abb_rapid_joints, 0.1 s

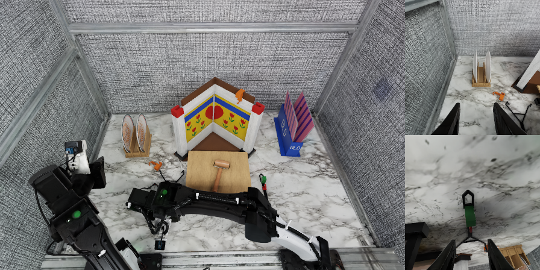R joints 77 142 134 -71 15 -101, 157 199 83, 29 13 -95, 4 99 14, 40. L joints 44 37 51 -39 37 16, 227 388 316, 94 7 -34, 8 -100 -1, 41. Camera -151 66 873, 65 -1 -76, -2 -100 0
T_ROB_R: MoveAbsJ [77.4,142.0,134.1,-71.2,14.8,-100.6], vmax, fine, tool0;
T_ROB_R: g_MoveTo 40.1;
T_ROB_L: MoveAbsJ [44.3,37.3,50.9,-39.3,36.8,16.2], vmax, fine, tool0;
T_ROB_L: g_MoveTo 40.8;

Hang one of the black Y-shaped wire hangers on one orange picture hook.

T_ROB_R: MoveAbsJ [77.4,143.1,133.6,-71.5,15.2,-100.7], vmax, fine, tool0;
T_ROB_R: g_MoveTo 40.8;
T_ROB_L: g_MoveTo 40.0;
